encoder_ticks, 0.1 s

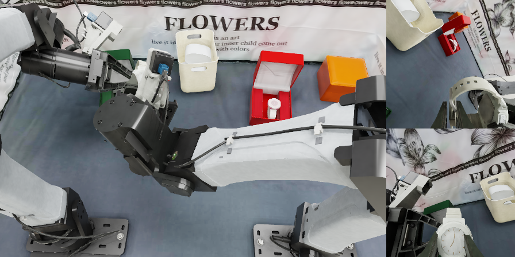R joints 73 89 46 26 59 41, 251 101 209, 96 22 -16, 14 -90 -42, 29. L joints 10 90 62 -66 64 35, 276 125 178, 13 -89 -44, -46 -44 77, 12. Camera -84 -15 607, 50 3 -86, 4 -100 -1
2878,3065,2567,2341,2715,2513,29,2162,3068,2755,1296,2775,2448,12

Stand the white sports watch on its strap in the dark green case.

2878,3065,2567,2341,2715,2513,25,2162,3068,2755,1296,2775,2448,23
